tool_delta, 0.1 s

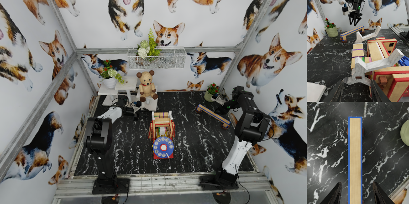R 466 767 585, -30 90 32, 68 -3 74, 50. L -44 707 512, 97 25 7, 5 8 -100, 42. Camera 884, 0 76 65, 100 0 0

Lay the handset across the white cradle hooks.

R486496507503493502500 L500500500500500500501
